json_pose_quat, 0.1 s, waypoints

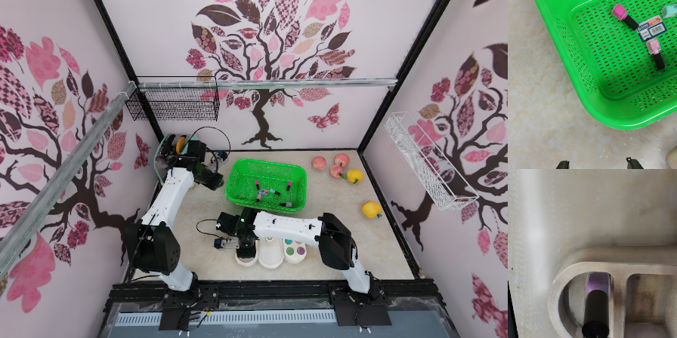R 139 104 76, -3 7 -100, 100 3 -3, 14. L 376 214 212, 40 -30 -87, -60 -80 0, 35. Camera -132 65 887, 64 0 -76, -1 -100 -1
{"right": {"position": [0.139, 0.104, 0.076], "rotation": [0.038, -0.697, -0.716, -0.014], "gripper": 0.014}, "left": {"position": [0.376, 0.214, 0.212], "rotation": [0.081, 0.916, -0.307, 0.247], "gripper": 0.035}}

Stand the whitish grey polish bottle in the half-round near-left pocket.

{"right": {"position": [0.143, 0.107, 0.079], "rotation": [0.034, -0.696, -0.716, -0.028], "gripper": 0.000}, "left": {"position": [0.375, 0.214, 0.212], "rotation": [0.080, 0.917, -0.305, 0.244], "gripper": 0.036}}
